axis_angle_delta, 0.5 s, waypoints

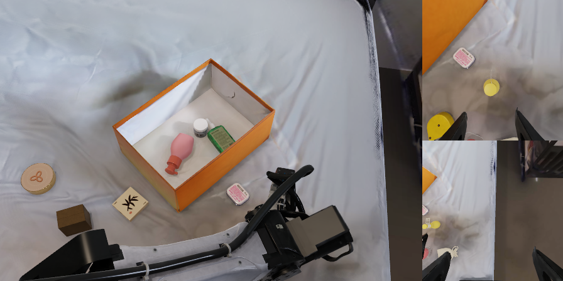R 276 -275 322, 48 0 -88, 2 -100 1, 92. L 245 -16 115, 55 1 -84, 0 -100 -1, 52. Camera -13 50 815, 51 9 -85, 17 -98 0

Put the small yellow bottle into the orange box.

right position: 0.0 0.0 0.0; rotation: 0.15 -0.77 -0.63 0.1
left position: 3.2 0.4 -6.3; rotation: 0.40 0.03 0.92 0.3; gripper: 5.2
